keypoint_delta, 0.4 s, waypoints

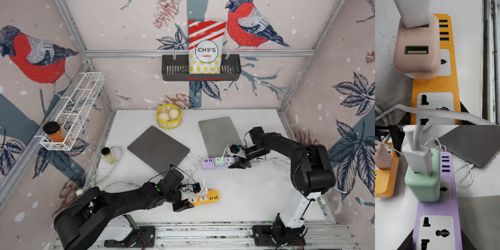R 204 789 418, -79 60 -8, -10 0 100, 48. L 12 835 253, 64 77 7, 19 -7 -98, 48. Camera 875, 0 77 64, 100 0 0

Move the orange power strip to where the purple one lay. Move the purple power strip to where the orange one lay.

R500500500496500543504500457 L572512520498492590504484503
